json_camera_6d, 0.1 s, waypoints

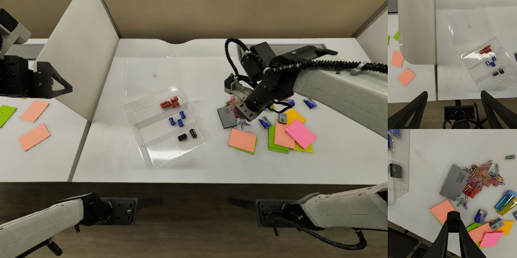R 173 -53 506, -7 27 96, 75 -62 23, 18. L -339 -95 328, 3 -5 100, 100 3 -3, 94. Camera 554, -1 -41 -91
{"right": {"position": [0.173, -0.053, 0.506], "rotation": [-0.657, -0.736, 0.165, 0.751, -0.619, 0.228], "gripper": 0.018}, "left": {"position": [-0.339, -0.095, 0.328], "rotation": [0.024, -0.998, -0.054, 0.999, 0.025, -0.031], "gripper": 0.094}}

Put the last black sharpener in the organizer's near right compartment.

{"right": {"position": [0.129, -0.045, 0.494], "rotation": [-0.631, -0.760, 0.155, 0.772, -0.596, 0.219], "gripper": 0.005}, "left": {"position": [-0.338, -0.095, 0.328], "rotation": [0.027, -0.998, -0.054, 0.999, 0.028, -0.031], "gripper": 0.094}}
